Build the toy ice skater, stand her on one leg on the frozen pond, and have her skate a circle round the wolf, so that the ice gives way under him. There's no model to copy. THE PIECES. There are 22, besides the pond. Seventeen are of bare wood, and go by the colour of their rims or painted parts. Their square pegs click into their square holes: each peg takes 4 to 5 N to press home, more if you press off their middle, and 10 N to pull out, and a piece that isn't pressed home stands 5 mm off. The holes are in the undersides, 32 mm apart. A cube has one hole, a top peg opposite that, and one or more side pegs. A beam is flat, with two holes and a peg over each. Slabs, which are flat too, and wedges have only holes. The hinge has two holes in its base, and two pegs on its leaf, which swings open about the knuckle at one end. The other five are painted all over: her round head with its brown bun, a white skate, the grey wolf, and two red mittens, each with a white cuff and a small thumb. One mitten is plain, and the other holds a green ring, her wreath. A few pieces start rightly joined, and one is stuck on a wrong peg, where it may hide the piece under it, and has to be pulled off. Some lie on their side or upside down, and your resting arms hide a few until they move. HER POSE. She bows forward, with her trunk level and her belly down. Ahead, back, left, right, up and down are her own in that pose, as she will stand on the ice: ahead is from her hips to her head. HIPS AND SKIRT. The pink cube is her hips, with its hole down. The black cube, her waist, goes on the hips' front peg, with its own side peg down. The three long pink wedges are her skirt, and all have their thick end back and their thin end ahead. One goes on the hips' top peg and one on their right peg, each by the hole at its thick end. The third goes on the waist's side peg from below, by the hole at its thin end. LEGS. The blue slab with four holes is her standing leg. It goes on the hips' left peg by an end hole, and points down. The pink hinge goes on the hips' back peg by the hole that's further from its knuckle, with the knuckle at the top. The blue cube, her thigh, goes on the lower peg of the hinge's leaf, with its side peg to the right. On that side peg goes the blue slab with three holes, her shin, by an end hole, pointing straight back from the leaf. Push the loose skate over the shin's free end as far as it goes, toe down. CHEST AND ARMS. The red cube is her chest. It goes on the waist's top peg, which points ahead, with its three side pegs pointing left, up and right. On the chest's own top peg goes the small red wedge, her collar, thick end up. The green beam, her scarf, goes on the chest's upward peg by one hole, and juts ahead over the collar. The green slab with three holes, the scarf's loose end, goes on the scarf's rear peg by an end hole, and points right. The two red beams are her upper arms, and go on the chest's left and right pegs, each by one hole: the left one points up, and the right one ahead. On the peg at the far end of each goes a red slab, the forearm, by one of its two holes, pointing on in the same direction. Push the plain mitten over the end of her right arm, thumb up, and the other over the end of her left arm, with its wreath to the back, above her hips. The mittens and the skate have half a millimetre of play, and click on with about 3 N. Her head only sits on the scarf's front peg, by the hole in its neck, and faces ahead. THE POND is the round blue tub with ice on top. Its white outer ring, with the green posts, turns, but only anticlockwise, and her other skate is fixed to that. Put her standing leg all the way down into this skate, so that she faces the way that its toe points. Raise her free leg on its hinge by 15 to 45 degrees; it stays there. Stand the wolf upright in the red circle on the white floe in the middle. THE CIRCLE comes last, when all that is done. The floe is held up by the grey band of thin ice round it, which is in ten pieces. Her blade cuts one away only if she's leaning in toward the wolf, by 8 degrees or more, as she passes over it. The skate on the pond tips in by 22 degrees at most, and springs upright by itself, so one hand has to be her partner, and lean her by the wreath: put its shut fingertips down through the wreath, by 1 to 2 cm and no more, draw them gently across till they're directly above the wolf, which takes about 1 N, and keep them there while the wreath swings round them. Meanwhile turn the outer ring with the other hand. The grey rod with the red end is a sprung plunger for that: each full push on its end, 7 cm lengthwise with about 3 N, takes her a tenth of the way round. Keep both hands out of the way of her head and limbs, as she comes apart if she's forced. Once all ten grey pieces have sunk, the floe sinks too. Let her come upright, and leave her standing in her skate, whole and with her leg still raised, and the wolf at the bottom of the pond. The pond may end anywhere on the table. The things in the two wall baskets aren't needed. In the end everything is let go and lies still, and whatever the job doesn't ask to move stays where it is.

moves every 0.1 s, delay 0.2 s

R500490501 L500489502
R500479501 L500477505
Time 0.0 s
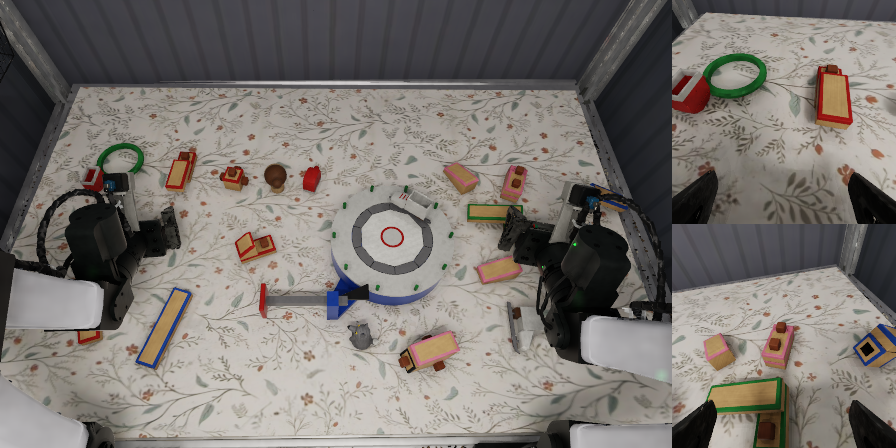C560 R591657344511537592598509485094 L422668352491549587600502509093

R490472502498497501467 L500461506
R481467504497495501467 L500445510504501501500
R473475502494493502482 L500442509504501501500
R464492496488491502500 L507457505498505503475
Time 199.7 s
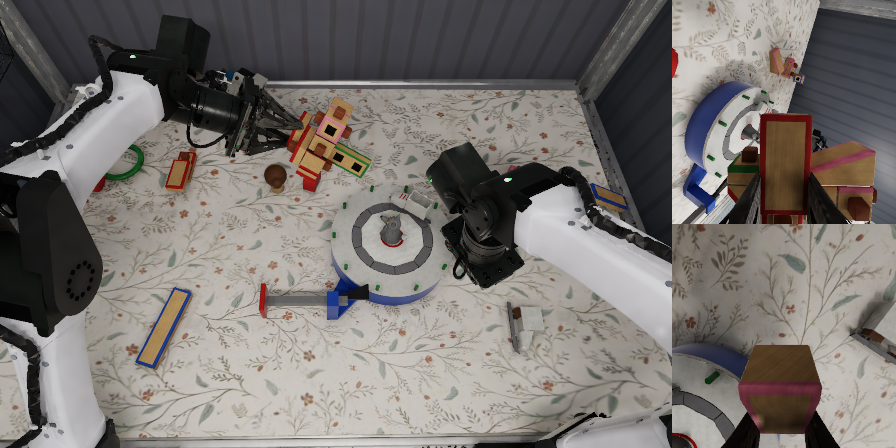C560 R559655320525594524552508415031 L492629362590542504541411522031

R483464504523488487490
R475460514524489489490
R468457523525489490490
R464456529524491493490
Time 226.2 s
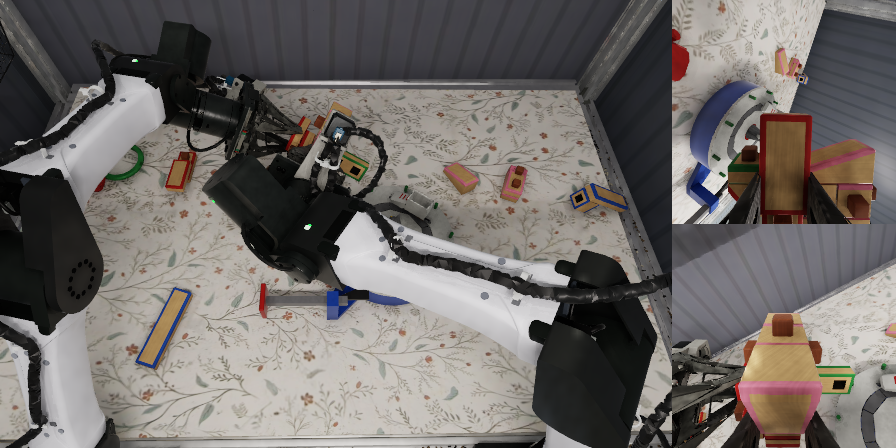C560 R501623348519534592589534469031 L492632362590543504541412524031

R539498518504509496490 L505474473492507490490
R538498517504512496490 L505474473493507490490
R537497517503514495490 L505475473492507490490
R536497517502515495490 L505475472492507490490
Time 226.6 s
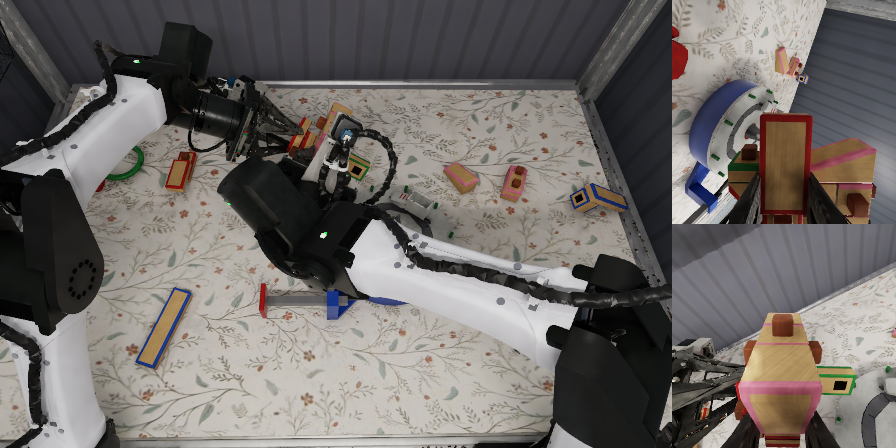C560 R502623349516533593590535473031 L492632362590543504541412525031

R536496518501515495490 L505475472492507490490
R537496518499515496490 L505475473492507491490
R538497518500514497490 L505475472493507491490
R539498518500512498490 L505475473493507491490
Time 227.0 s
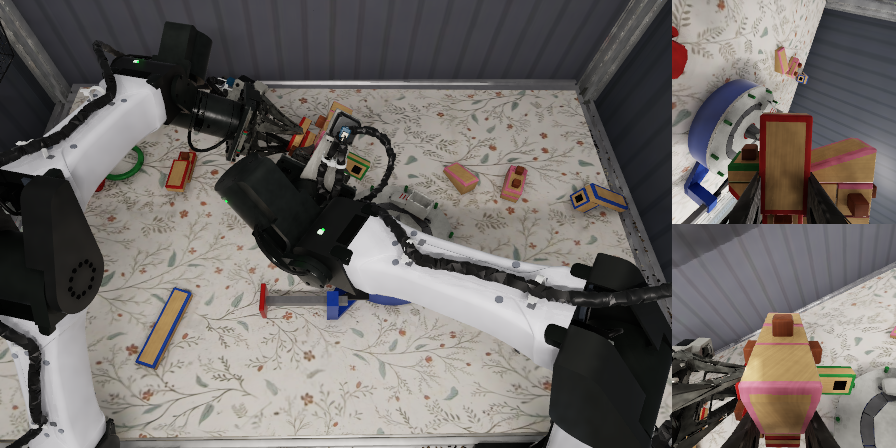C560 R502622349517535592590533471031 L492632362590543503541412525031

R539499518502511499490 L505476473493507491490
R540499518503509499490 L505476473493507491490
R540500518504509498490 L505476473493507491490
R539500518505510498490 L505476473493507491490
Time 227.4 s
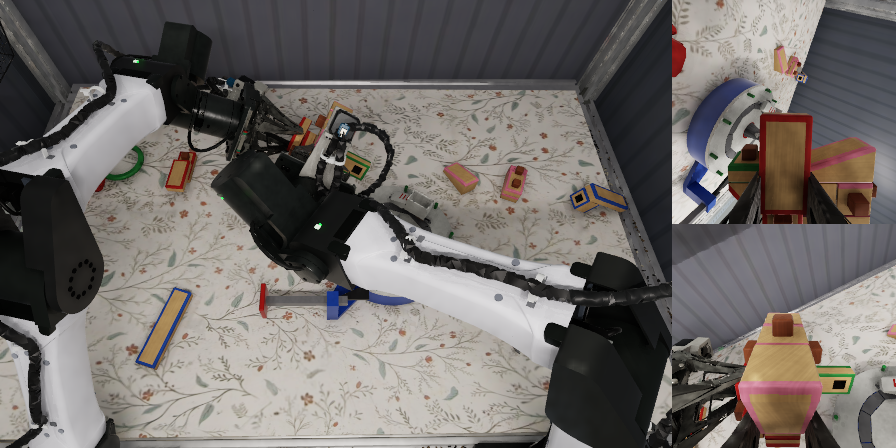C560 R502622349517535592590533471031 L492631362590543503540412526031

R538500518505512496490 L505476473493507491490
R537500517505514496490 L505476473493507491490
R538499518503514496490 L505476473493507491490
R538498518501514497490 L506476473493507491490
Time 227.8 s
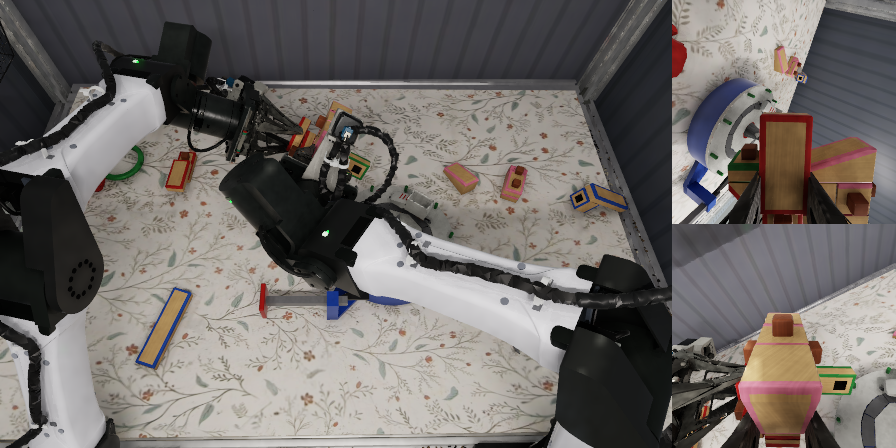C560 R502623349515534593590534473031 L492632362590543503540412526031

R538499518501514497490 L506476473493507491490
R538499519502514497490 L505476473493507491490
R538500519502514497490 L505476473494507492490
R537500520502514497490 L505476474494507492490
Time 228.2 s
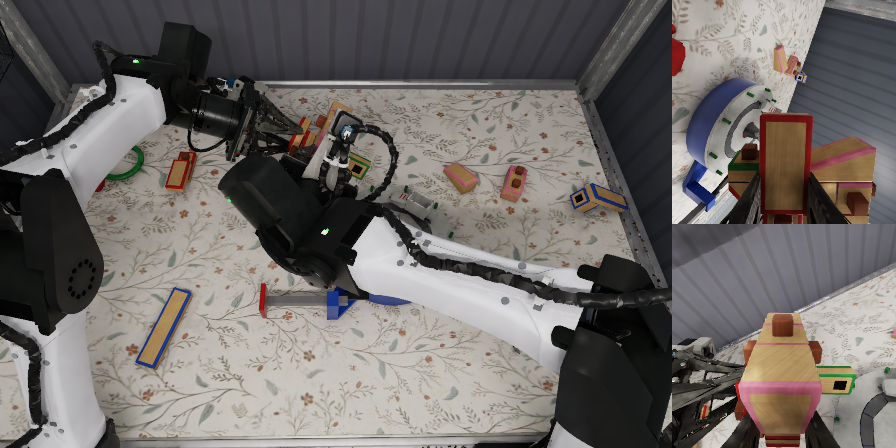C560 R502622349515534593590534473031 L492631362591542503540412526031

R528500516502513498490 L504480480496506494490
R521499513502512498490 L503483485498504495490
R515499511503511499490 L502485488499504497490
R512499508503510499490 L503488490500503498490
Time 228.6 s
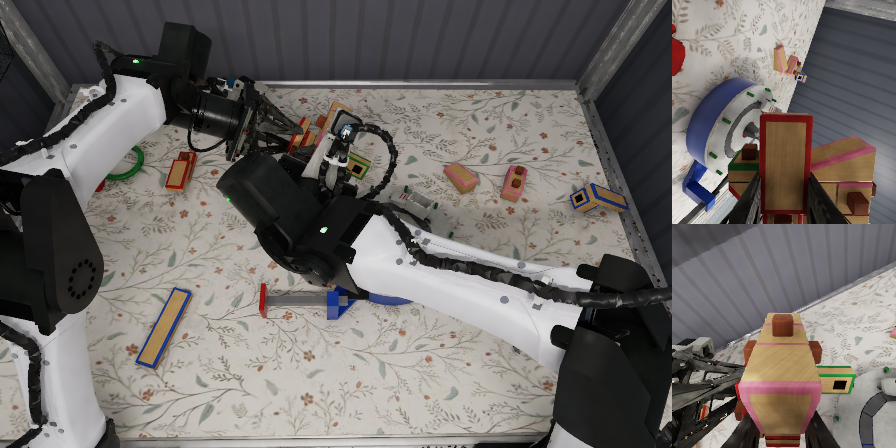C560 R501622349516535592590533472031 L492631362591542503540412526031

R513499507503509499490 L504488490500503498490
R510499506503508500490 L503489492501503499490
R508499504503507501490 L503491493501502499490
R506499503503506501490 L502492495502502500490
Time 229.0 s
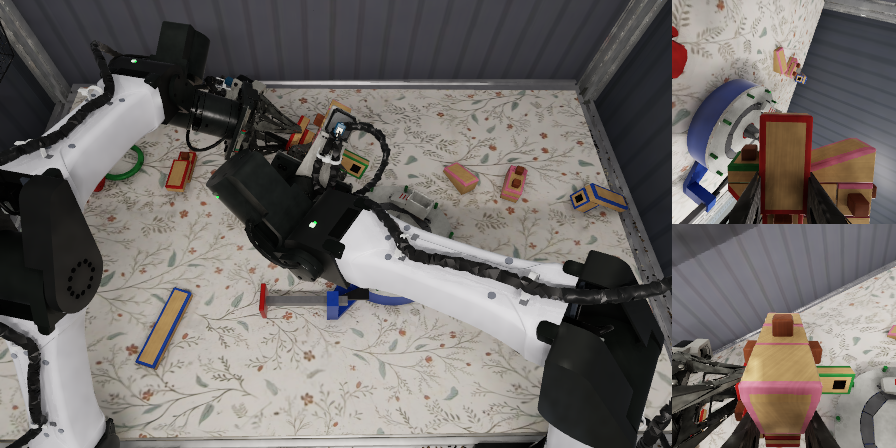C560 R501622349519535592590532470031 L491631362591542504540412526031

R504499502502505501490 L502493497502501501490
R502499501502505501490 L502494499503501501490
R499499500502504502490 L501495501503500502490
R499499500502503502490 L501495501503500502490
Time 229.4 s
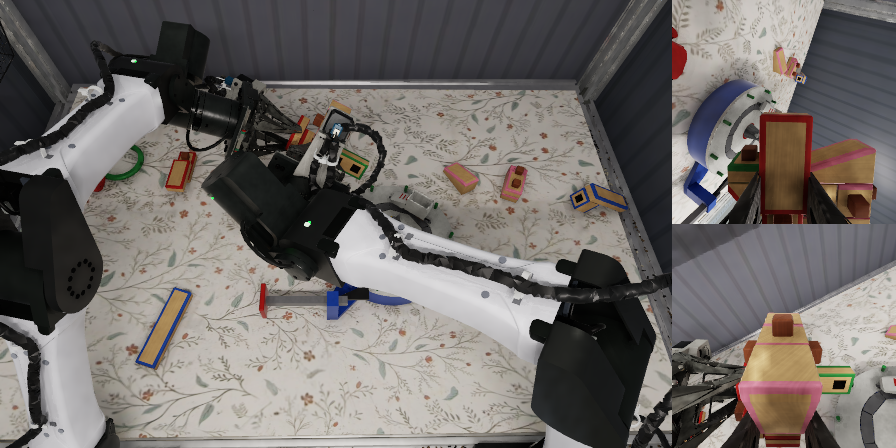C560 R501622349521534592589532468031 L491631362591542504540412525031

R500499500502503503490 L501495501503500502490
R500499501502502503490 L501495501503500502490
R500499501502502502490 L501495501503500502490
R500499501502502502490 L501496501503500502490
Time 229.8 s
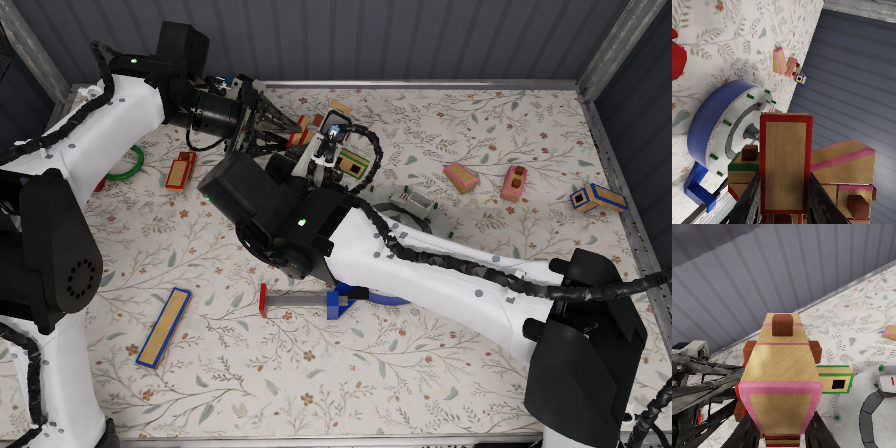C560 R500622349522534591589531467031 L491631362591542504540412525031

R500499501502502503490 L501495501503500502490
R500498501502502503490 L501495501503500502490
R500498501502502502490 L501495501
R500498501502502502490 L501495501
R501498501502502502490 L501495501
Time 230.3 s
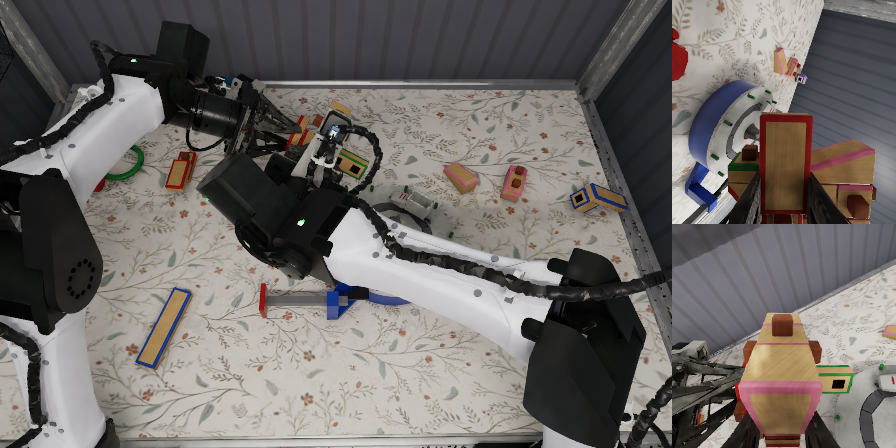C560 R500622349522534591589532467031 L491631362590543504540412525031

R501498501502502502490 L502495501
R501498501502502502490 L502495500
L501496500
L501497500
L501497500
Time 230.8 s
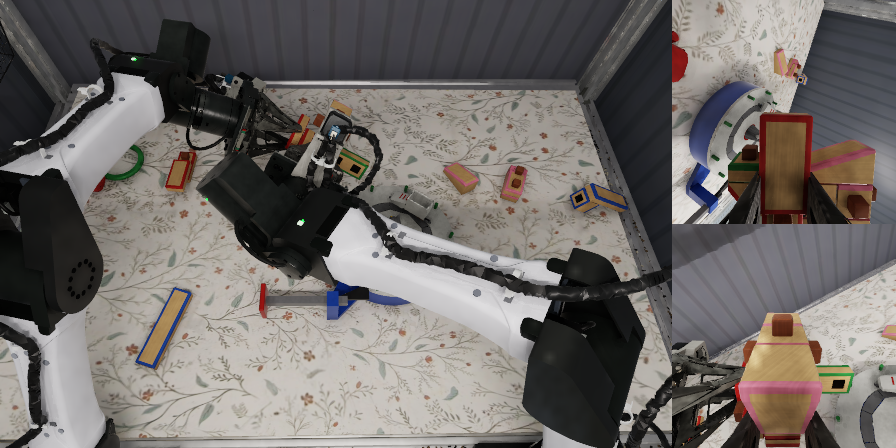C560 R501622349523533591588532466031 L491631362590543504541412524031

L501497500
L501497500
L501496500
R500498501 L501496500
R500498501 L501496500
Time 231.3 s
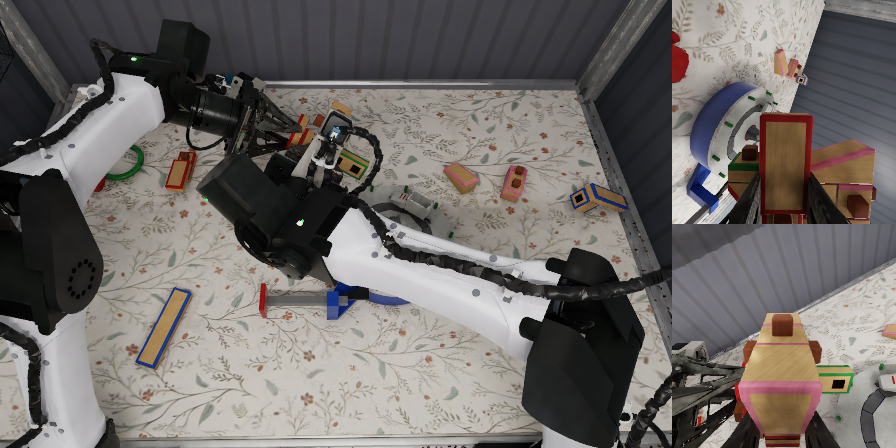C560 R501622349523533591588533466031 L491631362590544504542412523031

R499498501 L500496500
R499498500 L500497500
R499498500 L500497499
L500497499
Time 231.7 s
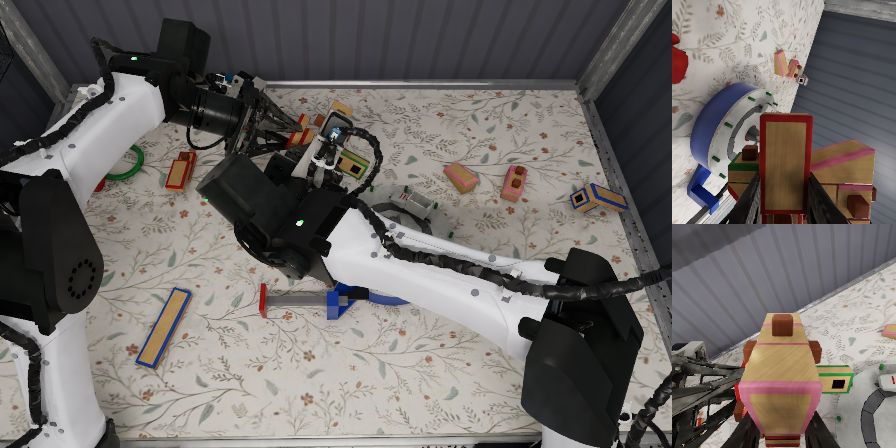C560 R501622349524533591588533465031 L491631363590544505542412523031

L500497499
L500497499
R502491499502501501490 L493506507501497503490
R505483497504502501490 L486515515502494507490
R505483498504502501490 L486515514502494506517
R505484498504502501490 L487515514502495506517
R505484498504502501490 L487515514502495506516
R505484498504502501490 L487515514502495506500
R505484498504502501490 L486516513502495506500
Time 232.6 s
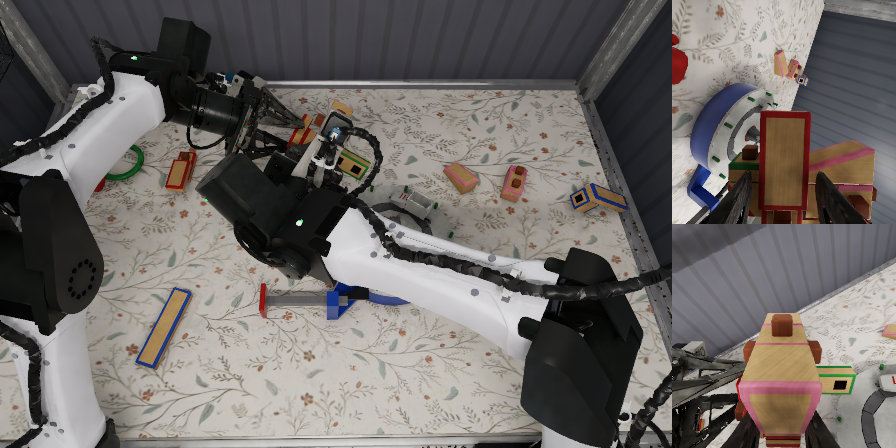C560 R501622349524533591588533465031 L492630363590544505542412522047

R505484498504502501490 L486517513501494506500
R505484498504502501490 L478514513501494506500
R505484498504502501490 L470510513501494506500
R505484498504502501490 L463506512501495506500
R505485498504502501490 L458502512501495506500
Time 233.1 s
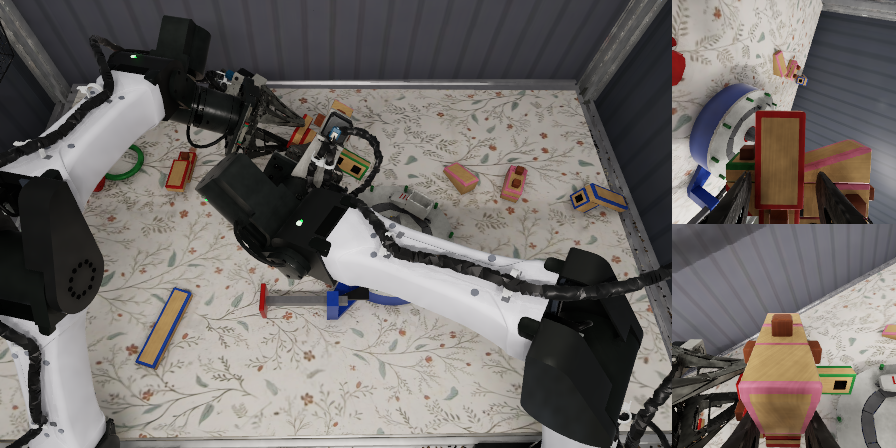C560 R501622349524533591588533465031 L491630362590544505542412522047

R512482500502501501490 L456503510500495506521
R520479501 L459507506498496505521
R532475501 L462520505499497508511
R542474502499500502490 L464529506501497512500
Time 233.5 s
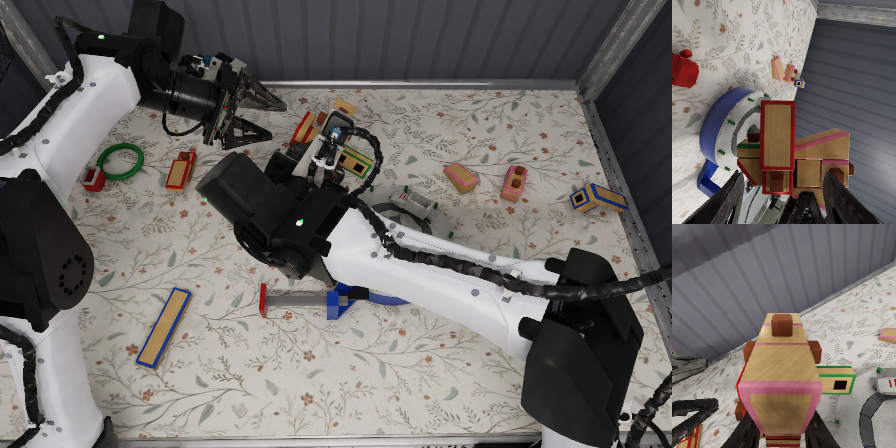C560 R502620349525531592588533465031 L482624364589545508543412519068

R539480504 L468533508501497512500
R537484503497498502490 L468540511503496516500
R535490500496496501490 L467544514505495519500
R532495498495495500490 L466547515505494521500
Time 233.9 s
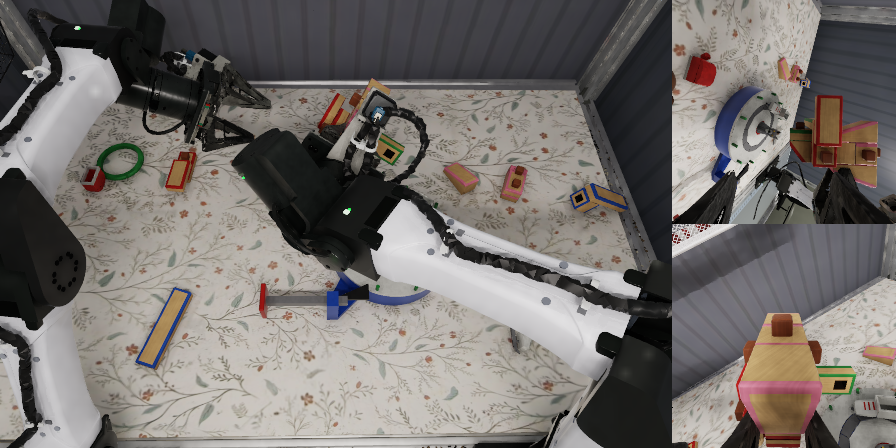C560 R515611349528529591586535462031 L478624364587549509548413515068

R535492498496495501490 L462551515506494523500
R536491496497495501490 L459551516508494525500
R528495496497495501490 L461543516508495522500
R522497497498495501490 L458541516510495524500
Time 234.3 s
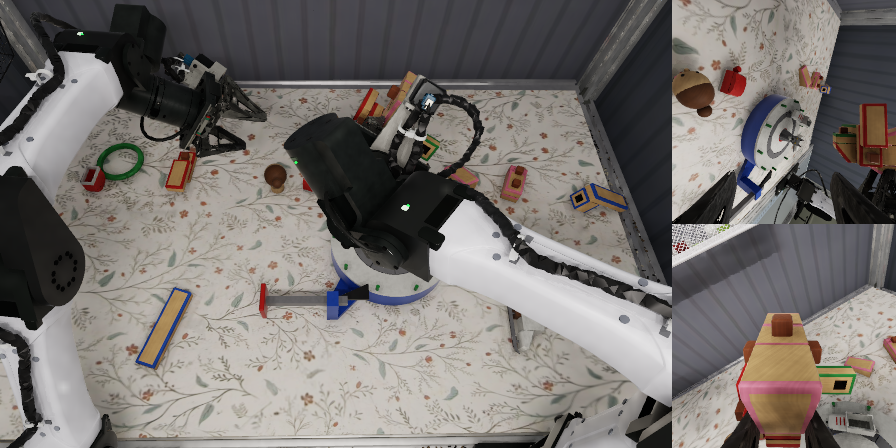C560 R528607348528531591587532462031 L474633365579560512559420510068

R516499498498494502490 L454541517512495527500
R509504499497494502490 L449544516512495529500
R503504500498495502490 L445544517512495531500
R497503501498495503490 L442542517512495532500
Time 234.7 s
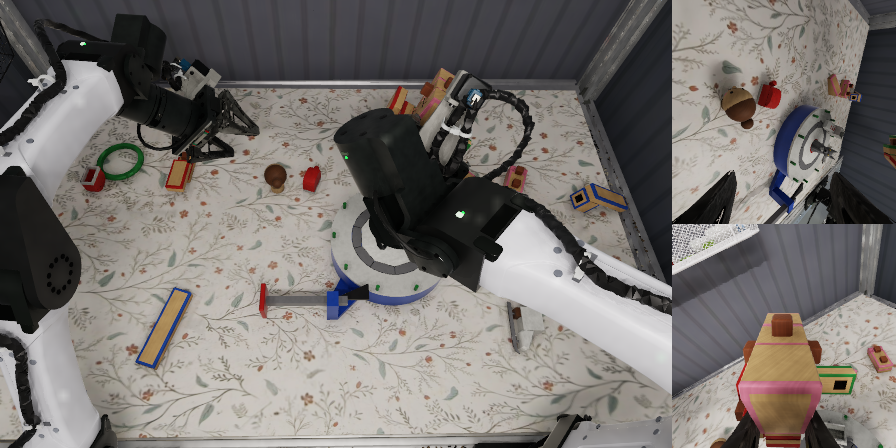C560 R536605346528532591587531462031 L468640366568571517572431502068

R496505501498495503490 L441541516511495533500
R496505501498496503490 L439538515511496533500
R497505501499496503490 L437535514511496533500
R497504501499496503490 L436532513510496533500
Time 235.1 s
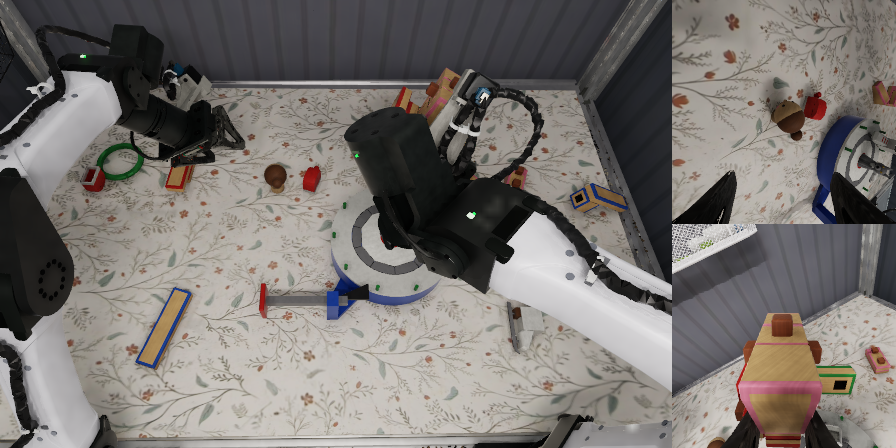C560 R536605346527532591587531463031 L459648368550583525586449495068

R497504501499496502490 L437529511509495532500
R497504501499496503490 L444524511507495527500
R497503501499496503490 L448521509506495524500
R497503501499496503490 L451518508505495522500
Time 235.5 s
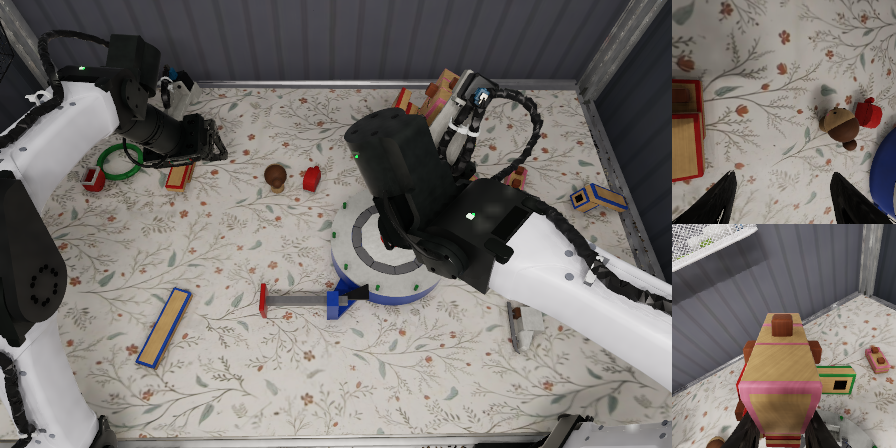C560 R536605346527532591588530463031 L450653369532590531595470489068

R497503501499496503490 L454518505504494520500
R497503501499496503490 L456516505503494518500
R497503501499496503490 L459515505503494517500
R497503501499497504490 L460515505503494516500
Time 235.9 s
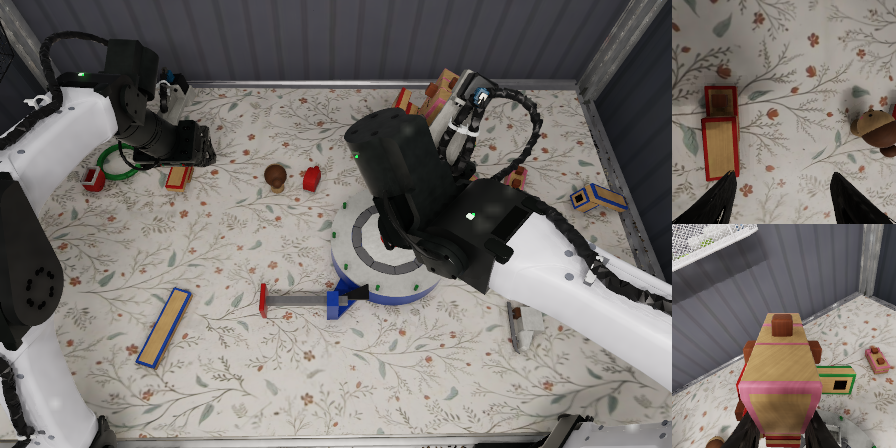C560 R536605346527532591588530463031 L444655370522591534597482487068

R498503501499497503490 L460515503502493515500
R498502501499498503490 L460514503502493515500
R499502501500498503490 L462513503502493514500
R499502501500498503490 L465512503502493512500
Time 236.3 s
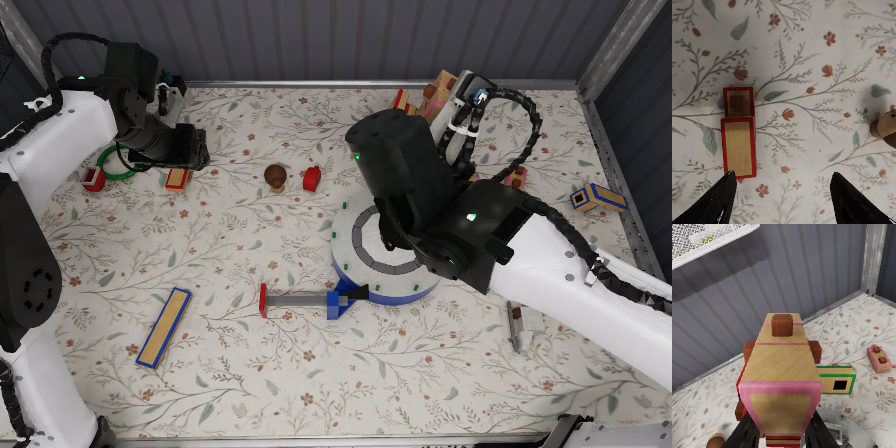C560 R536606346526532591588530464031 L441656370516592536598489486068

R499502501500498503490 L468512502502493510500
R499501501499498503490 L470511502501493509500
R499501501500498503490 L470511502501493509500
R499500501500498503490 L470511503501493509500
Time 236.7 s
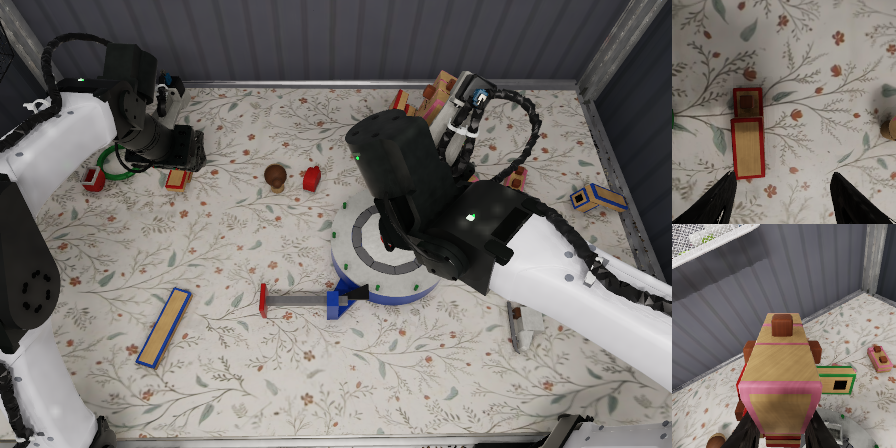C560 R535606346526532591588531464031 L440656370513592537599492485068

R499501501500498503490 L471511503501493508500
R499501501500498503490 L471511503501493508500
R499501501500498503490 L471511503501493508500
L471511503501493508500
L471511503501493508500
L471511503501493508500
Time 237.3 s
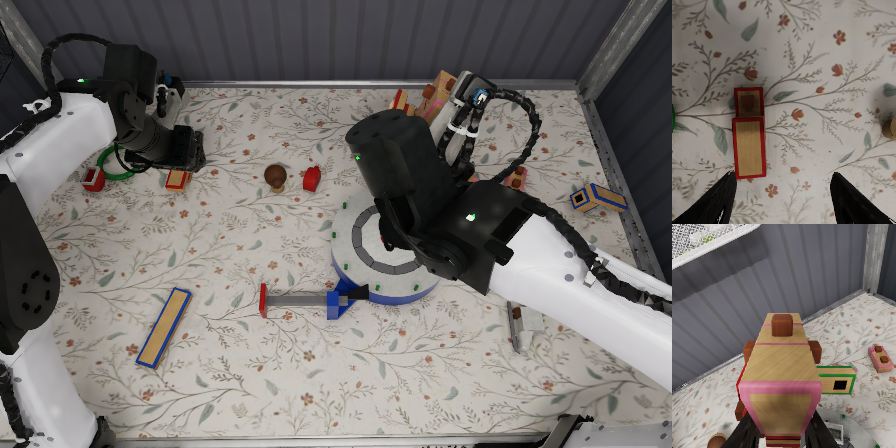C560 R535606346525533591588531464031 L440656370513592537599492485068

L474510502500494507500
L482507501500496506500
L491505501500498504500
L496505500500499503500
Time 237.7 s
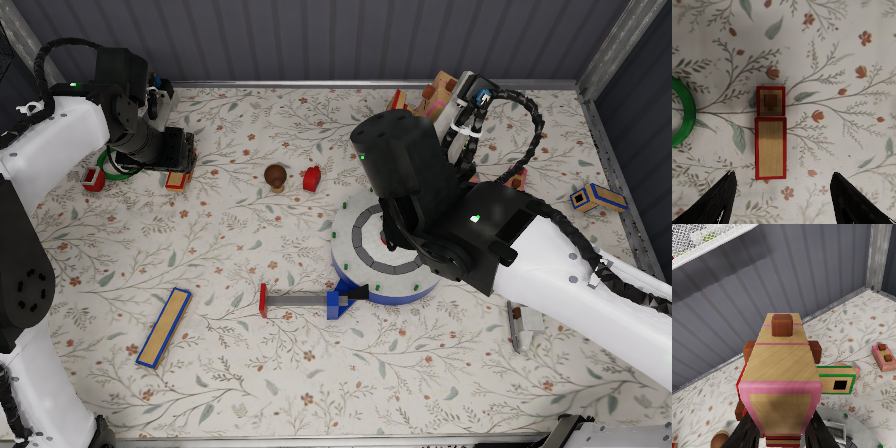C560 R535606346523533591588533466031 L434658371507592538599496490068

L497505500499499503500
L497505499499499503500
L497504500
L498504500
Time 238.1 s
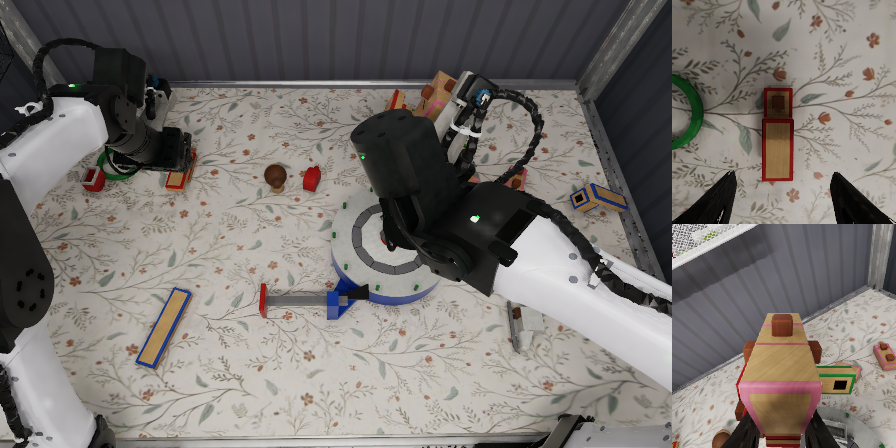C560 R535606346523533591588533466031 L433658371506592539599497490068

L498504500
L498504500
L498504500
L499504500
L499504500
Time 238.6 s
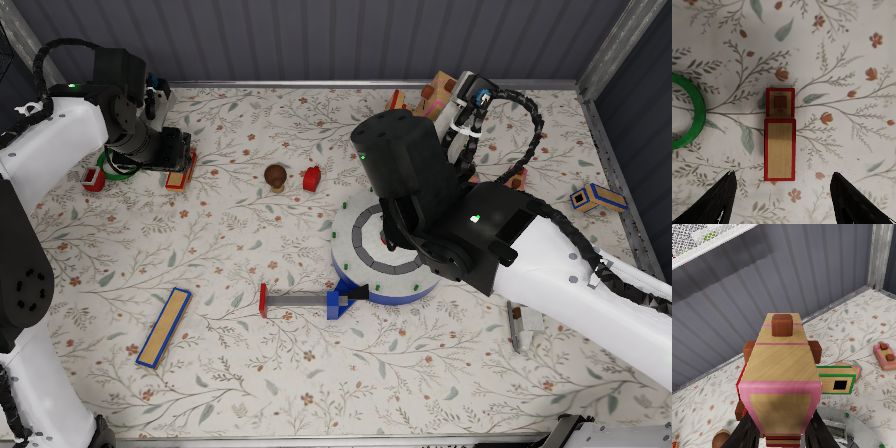C560 R535606346523533591588533466031 L433658371505592539600498491068

L500504500
L499504500
L500504500
L501515504
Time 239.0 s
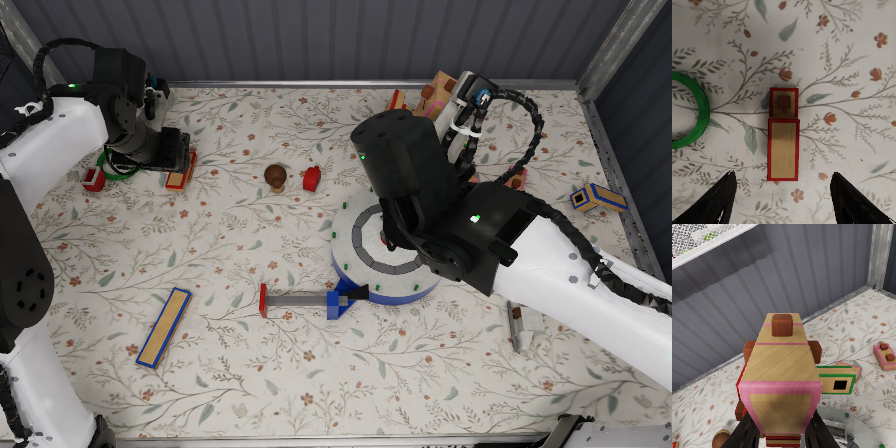C560 R535606346523533591588533466031 L432658371504592539600499491068

L503526508
L502527508
L502534507
L502536506496500500500
L502535507497500500500
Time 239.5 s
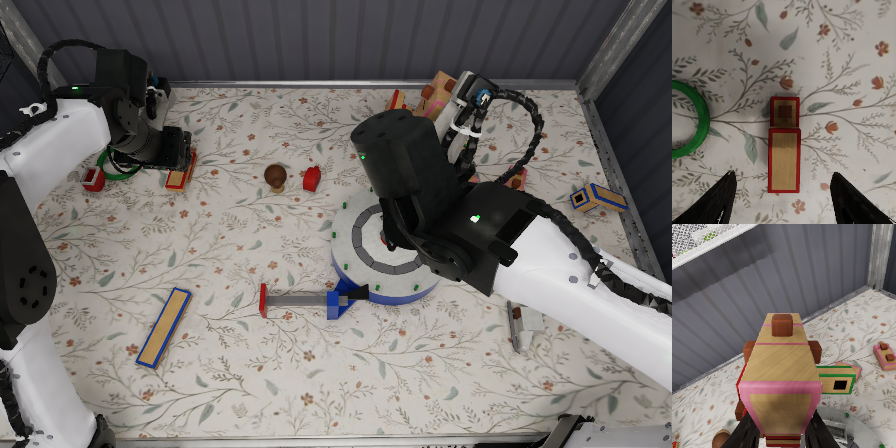C560 R535606346523533591588533466031 L432661374504591541600500491068

L503533507497500500500
L502529506
L503523504
L502521503
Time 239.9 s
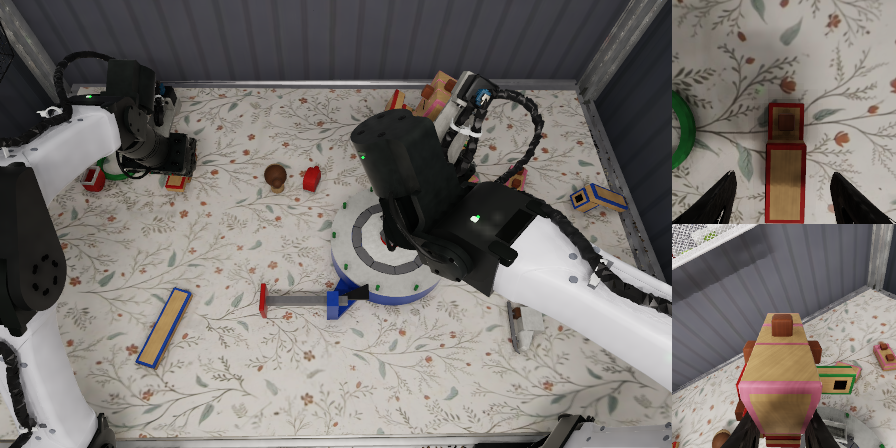C560 R535606346523533591588533466031 L432667376504592540600500491068

L502521503
L502523503
L503524503
L503524503497500499500
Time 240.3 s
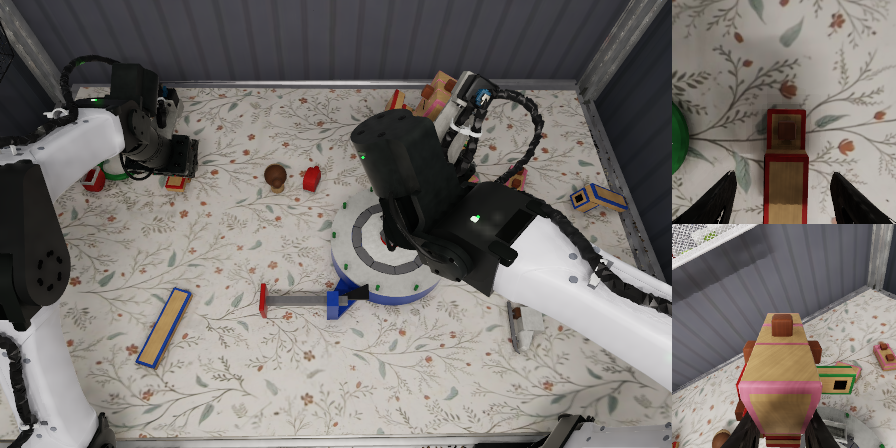C560 R535606346523533591588533466031 L432669377504591540600500491068

L503520503
L503517502
L503514502
L503513502
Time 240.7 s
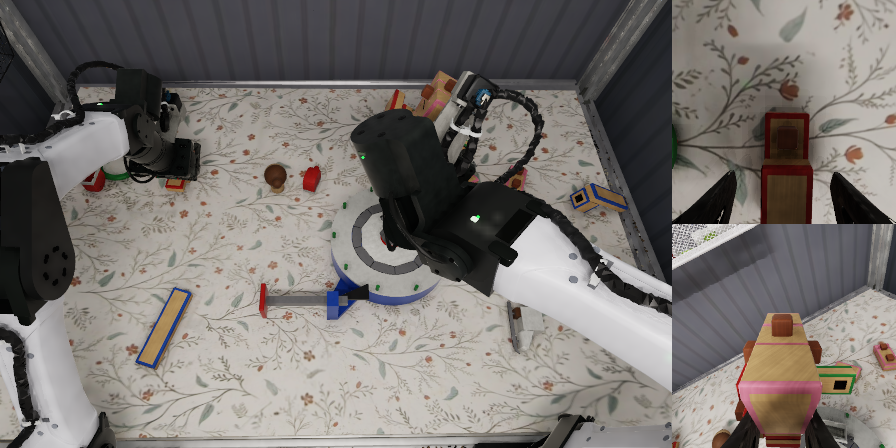C560 R535606346523533591588533466031 L432672377504592539600500491068

L503513501
L502513501
L502513501
L503513501
L503513501
L503513501
L503513501
L503513501
L502511501
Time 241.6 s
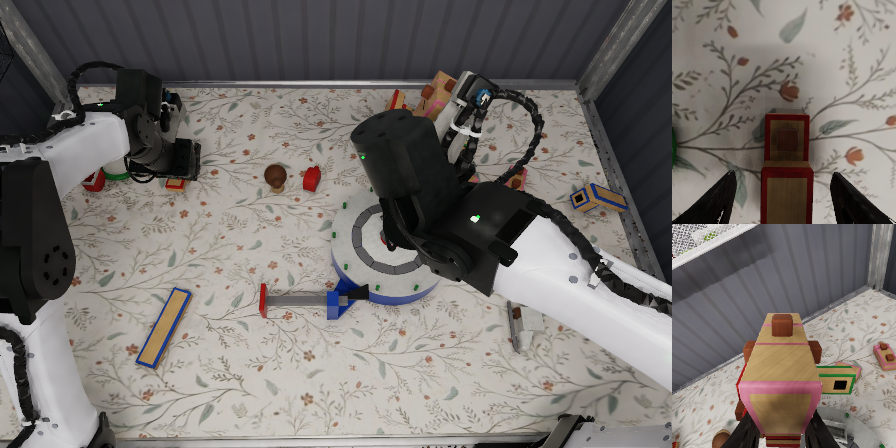C560 R535606346523533591588533466031 L432672377504592539600500491068

L502505501
L502499503
L501499502
L501499502
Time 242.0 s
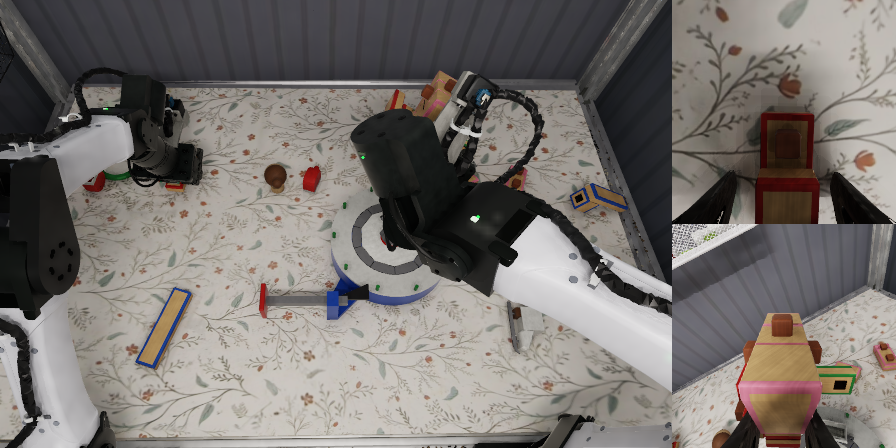C560 R535606346523533591588533466031 L433675377504593538600500491068

L501499502
L501499502
L501499502
L501499502
L501499502
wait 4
L500499500500499500460
L500499500500499500460
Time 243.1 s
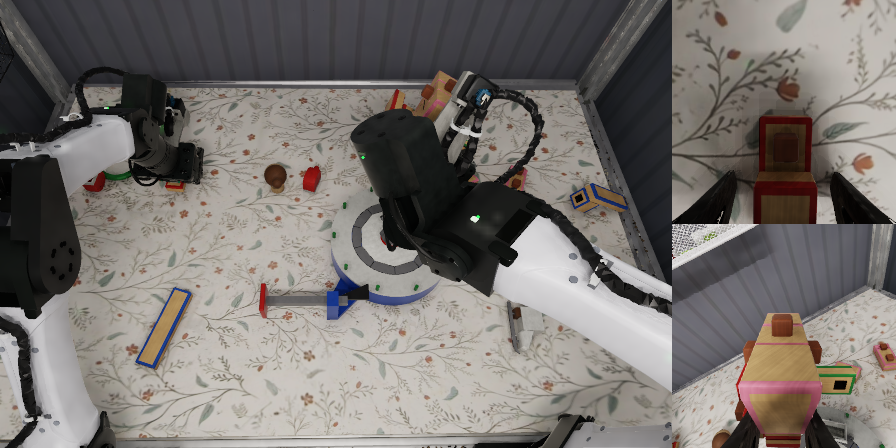C560 R535606346523533591588533466031 L433675377504593538600500491068

L500499500500500500460
L500499500500500500470
L500500500500500500471
L500500500500500500471
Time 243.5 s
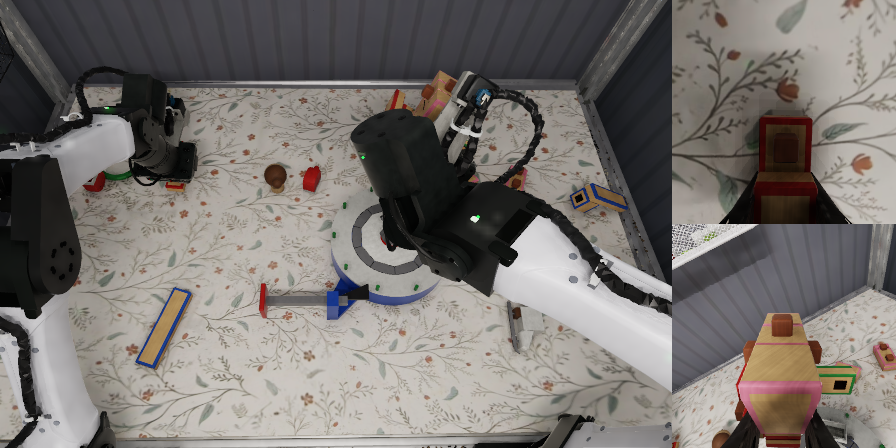C560 R535606346523533591588533466031 L433675378504592538600499491031

hold
L500488500
L499476501
L506465497500503503490
L513458491499505505490
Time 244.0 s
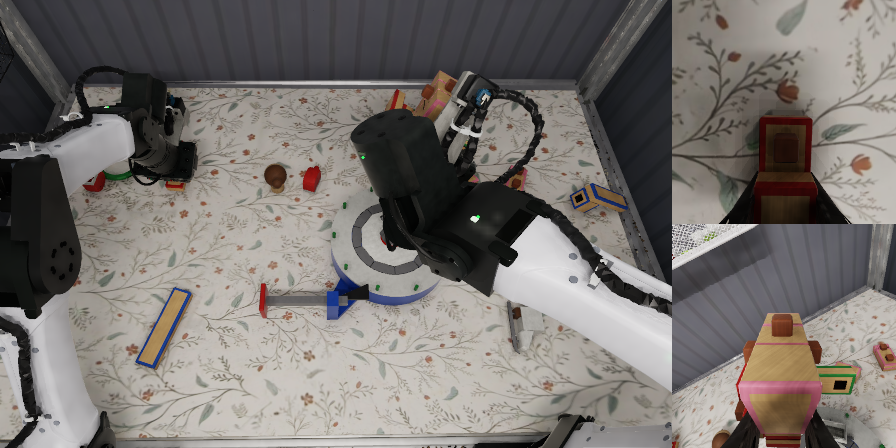C560 R535606346523533591588533466031 L433673379504592539600499491031

L516460486498507506490
L523461481499511510490
L527461479501514513490
L520467481501513513490
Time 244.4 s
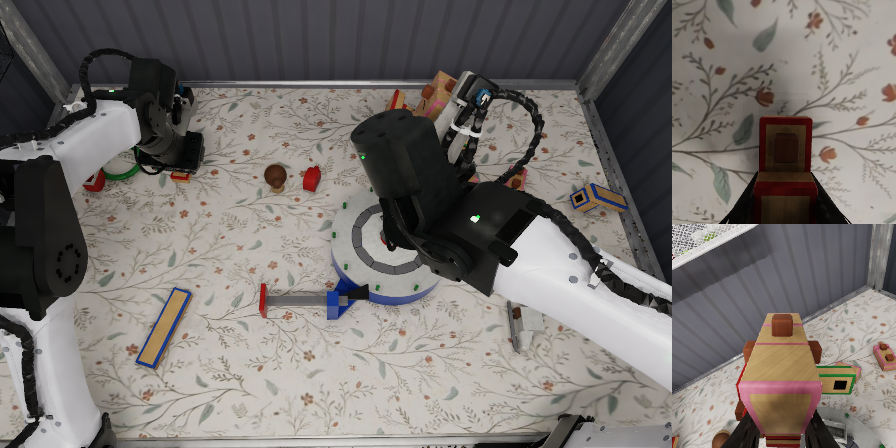C560 R535606346523533591588533466031 L439667378504593536599502485031

L522472479501514514490
L521477475500516516490
L512481478500512514490
L514480474501514516490
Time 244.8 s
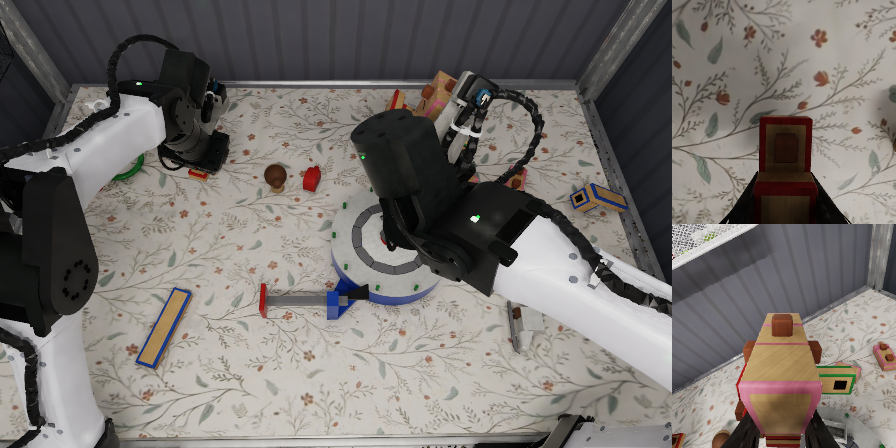C560 R535606346523533591588533466031 L450662374500593538595512470031

L517480472501515517490
L510483475501512514490
L513481474501514515490
L514480472502515517490
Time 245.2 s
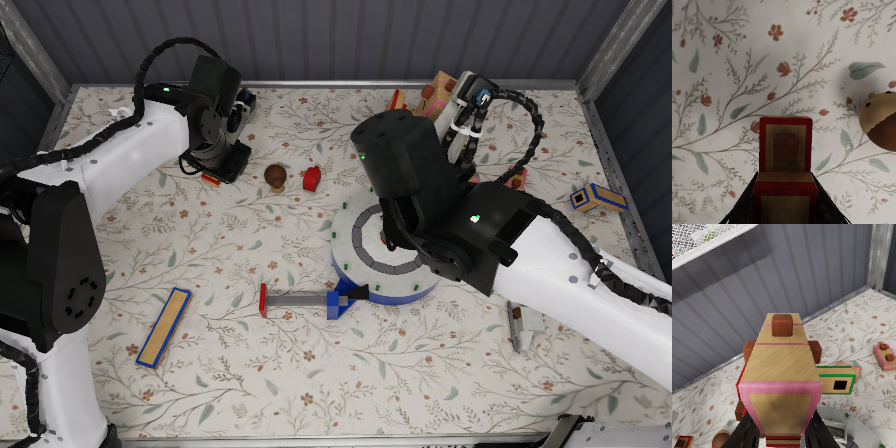C560 R535606346523533591588533466031 L460659368495592539587524456031

L516478467502518520490
L519476464503520521490
L519475463503520521490
L514476464504519522490
